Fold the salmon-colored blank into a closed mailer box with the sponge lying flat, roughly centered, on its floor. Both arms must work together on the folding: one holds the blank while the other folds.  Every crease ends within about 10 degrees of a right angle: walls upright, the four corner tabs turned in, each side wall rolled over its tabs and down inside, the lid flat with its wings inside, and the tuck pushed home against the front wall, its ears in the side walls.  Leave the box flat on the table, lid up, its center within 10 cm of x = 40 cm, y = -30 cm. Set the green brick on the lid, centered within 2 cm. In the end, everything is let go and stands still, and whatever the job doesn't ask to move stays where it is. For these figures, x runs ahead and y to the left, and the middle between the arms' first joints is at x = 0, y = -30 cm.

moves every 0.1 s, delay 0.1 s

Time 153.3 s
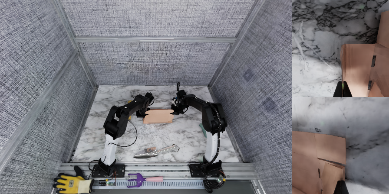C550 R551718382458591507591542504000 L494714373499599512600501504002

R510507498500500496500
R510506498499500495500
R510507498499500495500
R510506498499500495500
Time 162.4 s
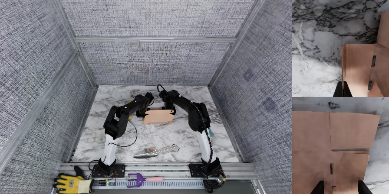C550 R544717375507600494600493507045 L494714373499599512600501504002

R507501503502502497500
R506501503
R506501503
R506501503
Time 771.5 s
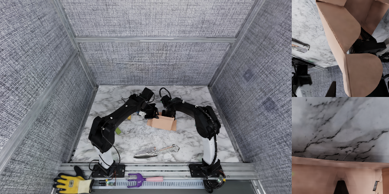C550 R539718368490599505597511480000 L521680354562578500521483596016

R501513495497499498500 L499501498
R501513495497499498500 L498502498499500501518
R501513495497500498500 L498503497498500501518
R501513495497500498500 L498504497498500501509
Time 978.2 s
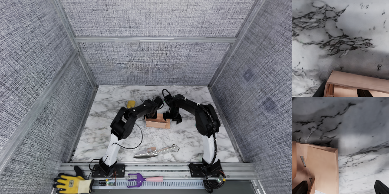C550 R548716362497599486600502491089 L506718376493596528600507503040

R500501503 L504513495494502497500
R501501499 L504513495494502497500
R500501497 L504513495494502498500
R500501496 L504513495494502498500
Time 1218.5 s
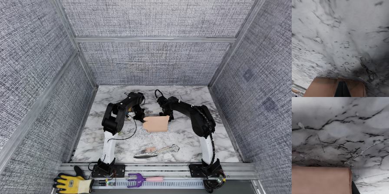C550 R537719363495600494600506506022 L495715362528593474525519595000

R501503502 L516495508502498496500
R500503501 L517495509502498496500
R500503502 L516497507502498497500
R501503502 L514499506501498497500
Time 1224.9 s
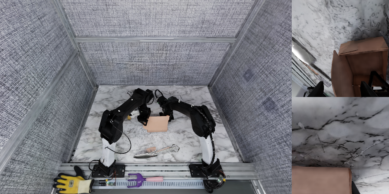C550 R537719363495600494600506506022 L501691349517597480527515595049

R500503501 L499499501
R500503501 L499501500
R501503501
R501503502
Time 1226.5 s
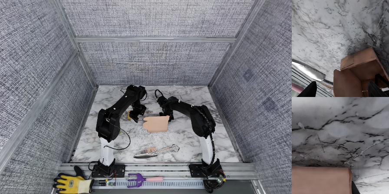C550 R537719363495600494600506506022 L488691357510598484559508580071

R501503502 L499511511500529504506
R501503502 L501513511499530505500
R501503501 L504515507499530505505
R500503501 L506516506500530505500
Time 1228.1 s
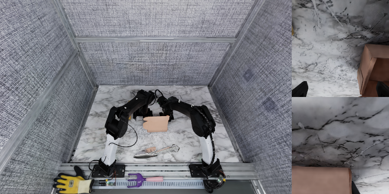C550 R537719363495600494600506506022 L492705360491599490599510507092

R501503501 L505519502501503501500
R501503502 L506518502501503501500
R501503502 L505519501
R500503501 L505518501
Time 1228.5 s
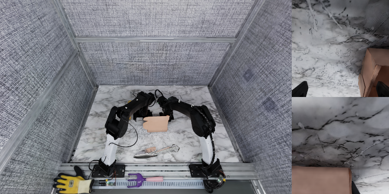C550 R537719363495600494600506506022 L493708360492599491599509507092

R500503501 L505519501
R500503502 L504520501
R501503502 L504518500
R501503502 L504516500499502502500
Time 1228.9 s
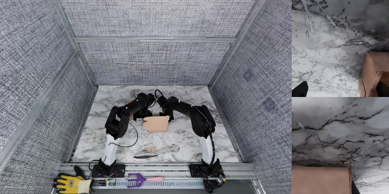C550 R537719363495600494600506506022 L493710361492599492599508506092

R500503502 L504513500499502502500
R500503501 L504513500499502502500
R500503501 L504513499499502503500
R501503502 L504512499499502503500
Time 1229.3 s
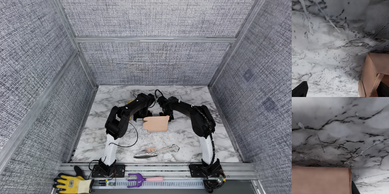C550 R537719363495600494600506506022 L493711361492599492599509506092

R501503502 L503511499499502502500
R501503502 L502506500
R500503501
R500503501
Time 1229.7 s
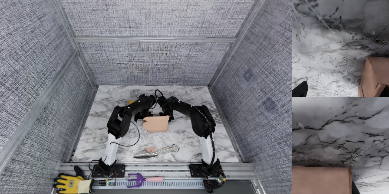C550 R537719363495600494600506506022 L494713361490599492599510505092

R500503501
R501504502
R501503502
R501503502
R501503501 L497499499
R500503501 L494500499
R500503501 L493499500
R500503501 L492497501
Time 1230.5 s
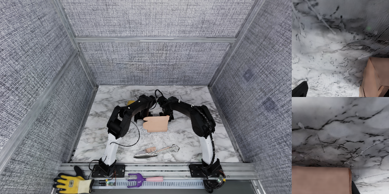C550 R537719363495600494600506506022 L493715360489599490599511503092

R501503502 L495495502
R501503502 L496494503
R501503502 L497493504
R500503501 L497492504
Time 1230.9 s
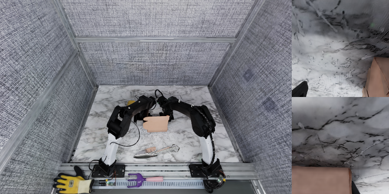C550 R537719363495600494600506506022 L493715359489599490599512502092

R500503501 L497492504
R500503501 L497492504
R501504501 L497492504
R501503502 L498492503
R501503501 L500493501
R501503501 L500496500
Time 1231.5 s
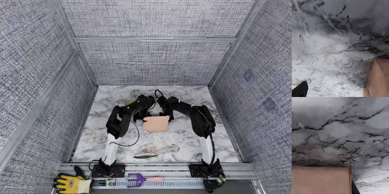C550 R537719363495600494600506506022 L492714360490599491599511504092

R500503501
R501503501
R501503501
R501503501
R500503501
R501503501 L499501500
R501503501 L498501500
R501503501 L498501500
R500503501 L498501500
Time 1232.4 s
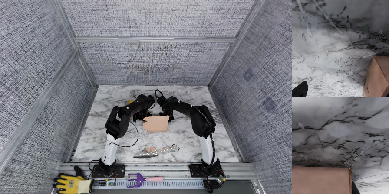C550 R537719363495600494600506506022 L492713360490599492599510504092

R501503501
R501503501
R501503501
R500503501
R501504501
R501504501
R501503501
R501503501
R501503501
R501503501
R500503501
R500503501 L505499500
R501503501 L510499500
R501503502 L510476501
R501503502 L510455502
R500503501 L507460501
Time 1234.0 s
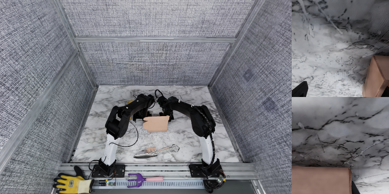C550 R537719363495600494600506506022 L493708362491599494600509504092

R500503501 L503478494497499502500
R500503501 L498490489494492503500
R501503502 L499488491494485502500
R501503502 L500486496495479500491
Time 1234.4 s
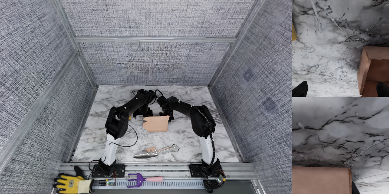C550 R537719363495600494600506506022 L493700362491599493599510508092

R501503502 L501488496494475499491
R500503501 L496494495492472499489
R500503501 L494497495492470498494
R500503501 L494500494491470498491
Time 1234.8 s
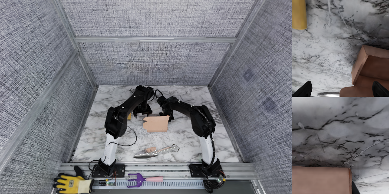C550 R537719363495600494600506506022 L491695363494599490595508530078

R501503502 L495499494492470498494
R501503502 L496497493492470498491
R501503502 L497495492493470497493
R500503501 L498494489494469497490
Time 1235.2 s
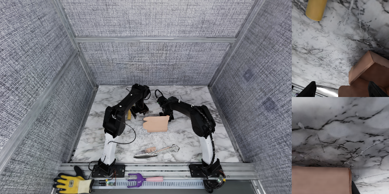C550 R537719363495600494600506506022 L487694363498599485583510555066

R500503501 L500493486494469497494
R500503501 L502492482494469496491
R501503502 L506492483495469496494
R501503502 L507494483496469496492
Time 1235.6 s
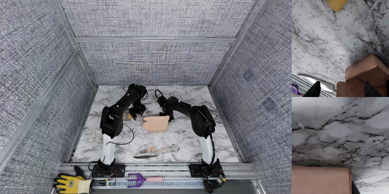C550 R537719363495600494600506506022 L485693359503598481565512575055

R500503501 L509496485496469496495
R500503501 L509497485496469495500
R500503501 L510496487496468495500
R501503502 L513496486497474495500
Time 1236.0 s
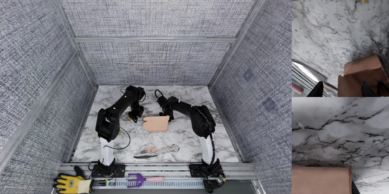C550 R537719363495600494600506506022 L485692354510598481542514589051

R501503502 L517496485498480496500
R501504501 L524497488498488496500
R500503501 L529498491498492497500
R500503501 L528499494498496497500
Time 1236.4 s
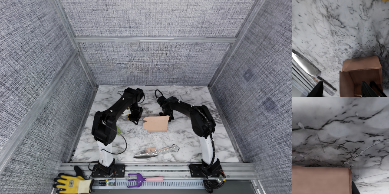C550 R537719363495600494600506506022 L488691351513598483529513595051

R501503501 L527499496498497497500
R501503501 L525499499498497497500
R501503501 L525500500498497497500
R501503501 L524503500497498497500
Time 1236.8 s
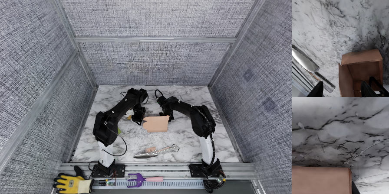C550 R537719363495600494600506506022 L492690350514598485528511595051

R501503501 L522505499496498498500
R501503501 L521506499495498498500
R500503501 L522505499496499498500
R500503501 L520505498496499498500
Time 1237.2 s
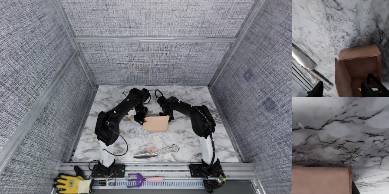C550 R537719363495600494600506506022 L495690351515598485527511596051

R501503501 L517504497496499498500
R501503502 L514505497495499498500
R501503501 L513505497495499498500
R500503501 L512505496495499498500
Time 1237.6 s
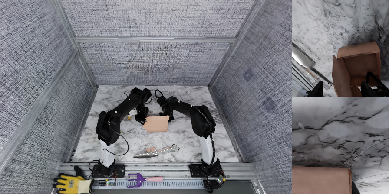C550 R537719363495600494600506506022 L497690351515598485527510596051

R500503501 L511505496495499499500
R501504501 L510504496496499499500
R501503502 L506502496
R501503501 L502500497
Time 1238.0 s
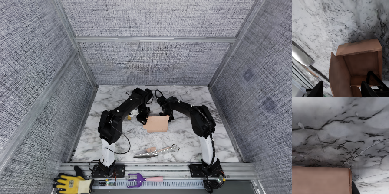C550 R537719363495600494600506506022 L500691350516597482527513595051

R500503501 L500499498
R500503501
R501503501
R501503502
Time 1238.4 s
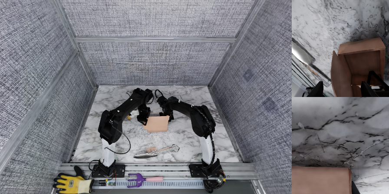C550 R537719363495600494600506506022 L500691350516597481526514596050

R501503502
R500503501 L499500500500501500484
R500503501 L499500500500501500484
R500503501 L500500500501501500475
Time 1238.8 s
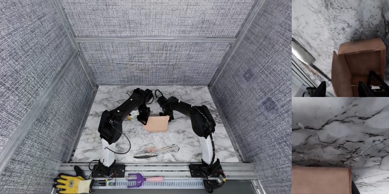C550 R537719363495600494600506506022 L500691350516597481526514595035

R501503502 L500500499501501500483
R501503502 L500500499501500500479
R500503501 L500500499501500500488
R500503501 L499500499501500500495
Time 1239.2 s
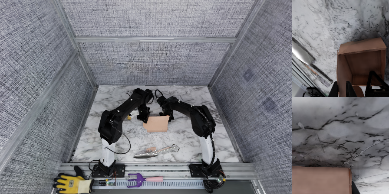C550 R537719363495600494600506506022 L500691349516597481526515595004

R500503501
R501503501
R501503501
R501503502
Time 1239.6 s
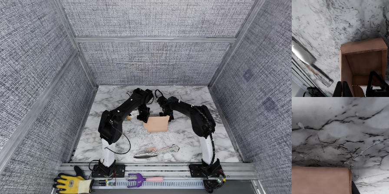C550 R537719363495600494600506506022 L500691349516597481526515595003

R501503501
R500503501
R500504501
R500503501
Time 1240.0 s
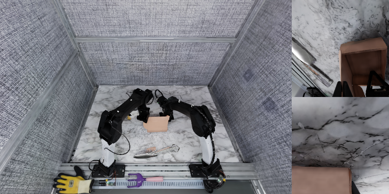C550 R537719363495600494600506506022 L500691349517597481526514595003

R501503501
R501503501
R501503501
R501503501
R501503501
R501503501
R500503501 L500499497505500500500
R500503501 L501498493510500500500
R501504501 L501498491514500501500
R501503502 L501499492516500502500
R501503501 L501499495518499502500
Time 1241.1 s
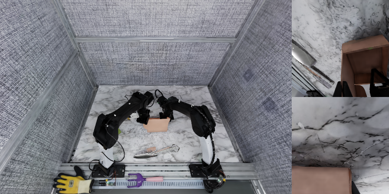C550 R537719363495600494600506506022 L500690345516598492528503596002

R501503501 L501499496518499501500
R501503501 L501500496518498501500
R500503501 L501500497516498501500
R500504501 L501500500513498501500
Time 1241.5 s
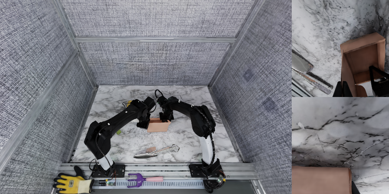C550 R537719363495600494600506506022 L500690341516598510528486595002

R501503501 L500499506504498501500
R501503501 L500499510497498500500
R501503501 L499499512492499500500
R501503501 L501499513488500500500
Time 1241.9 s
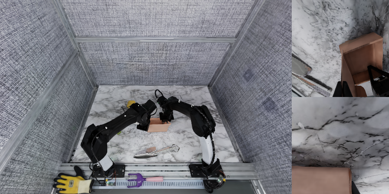C550 R537719363495600494600506506022 L500690342515598512527485595002

R501503501 L501500510491501499500
R500503501 L501500506494501499500
R500503501 L501500504498502499500
R500503501 L501500504
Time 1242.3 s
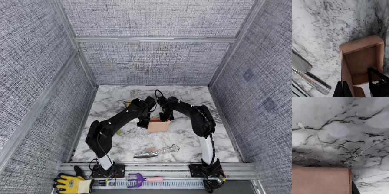C550 R537719363495600494600506506022 L500690343514599506526491596002

R501504502 L501500505
R501503502 L501500505
R501503501 L501500505
R500503501 L501500504
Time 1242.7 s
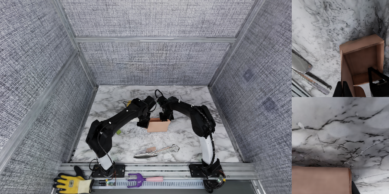C550 R537719363495600494600506506022 L500690343515599504527492596002

R500504501 L501500502
R500503501 L501500502
R501503501
R501503501
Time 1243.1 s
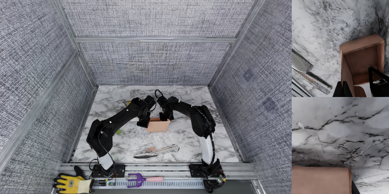C550 R537719363495600494600506506022 L500690344515599503527493596002

R501503501
R501503501
R501503501
R501503501
R501503501
R501497501
R502490501
R503476502500501500506
R504462502500500500506
R501447503501500501506
R496433508504500504500
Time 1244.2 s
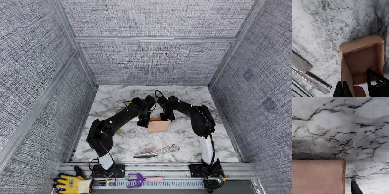C550 R539715361500599489600500506028 L500690344515599504527492596002

R493431507504508507507
R494433503503515509505
R494438494502522511508 L499500498
R491438488503526513506 L499500498
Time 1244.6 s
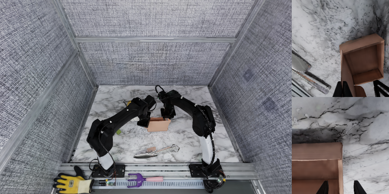C550 R540705362500599488600500498036 L501690344515599504527492596002

R488444491505520513500 L499500498
R487453495506513512500 L499500498
R488465499505508511500 L499500498
R489471501505505510500 L499500498
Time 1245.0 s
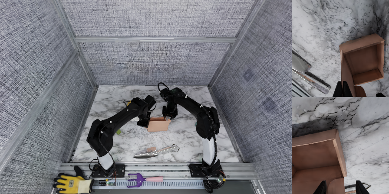C550 R540698360496599488599502483039 L501690344515599504527492596002

R489471502506504510500 L499500498
R489472502506503509500
R490473503506502508500
R492478504505501507500
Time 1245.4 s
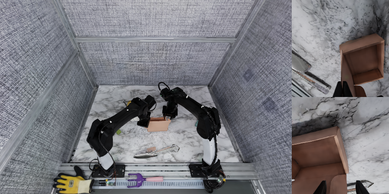C550 R539694359492599490598506480039 L501690344515599504527492596002

R494486505504501505500
R497494503502500502500
R499499502
R499500502
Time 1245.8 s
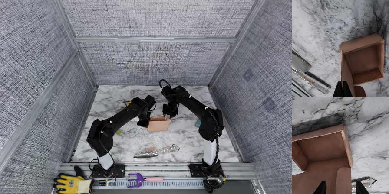C550 R537690359488599492597511480039 L501690344515599504527492596002

R500500502
R500501502
R500501502
hold
R500502501
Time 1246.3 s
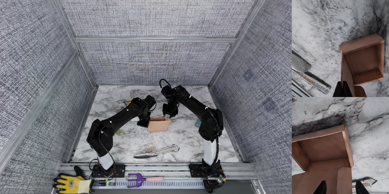C550 R537690360487599493597511480039 L501690344515599504527492596002

R501503500
R501503500
R500503500
R499503496497492500500
R498503492495484499500
R498503488492477499500
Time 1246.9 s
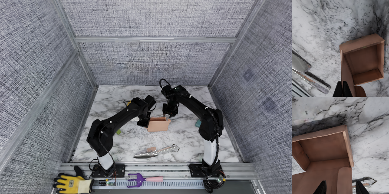C550 R537689360487599493598512484039 L501690344515599504527492596002

R499505485490473498500
R501507480488471497500
R502507478487470497500
R503506474488472497500
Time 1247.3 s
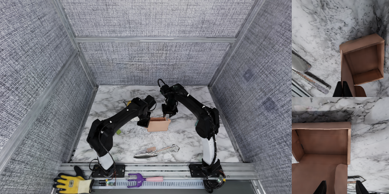C550 R536689358491598485599510508039 L501690344515599504527492596002

R505505472488475497500
R505504476490482498500
R504505483492489498500
R503505488494494498488
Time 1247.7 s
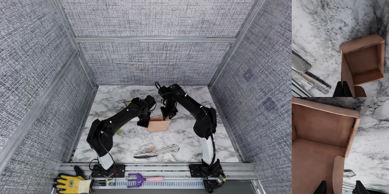C550 R537689354495597478596510526039 L501690344515599504527492596002

R503506491495496498488
R503506491495497498480
R503506492495497498486
R502506493495498498484
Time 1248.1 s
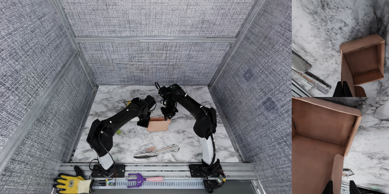C550 R537689354496597477595511528016 L500690344515599504527492596002

R502506495496499498490
R501505495496499498500
R501504496497500498500
R502503496497505499500
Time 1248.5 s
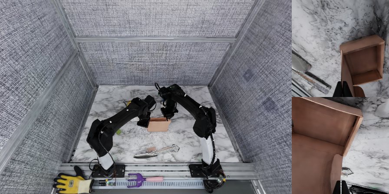C550 R538690353497597476595510529002 L500690344515599504527492596002

R503503496497511499500
R504503496497515500500
R504501498498519500500
R503497501501520502500
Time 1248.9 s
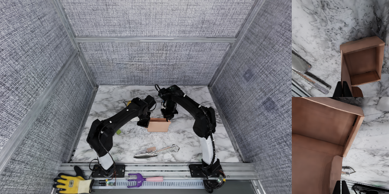C550 R538692351497596472597509520002 L500690344515599504527492596002

R503493503503521502500
R502490503504516503500
R500489504504511503500
R499490503503507503500
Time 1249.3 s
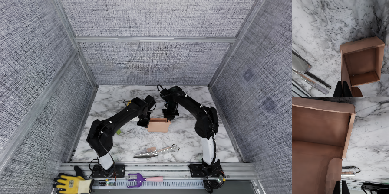C550 R539693351493596472599509506002 L500690344515599504527492596002

R500492503503505502500
R501492502503504502511
R501492502503504502511
R501492502503503502507
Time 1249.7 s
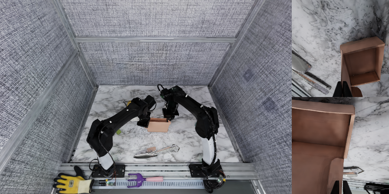C550 R539692351491596473599510503012 L500690344515599504527492596002

R500494502502502501500
R500498501
hold
R500501500500500500512
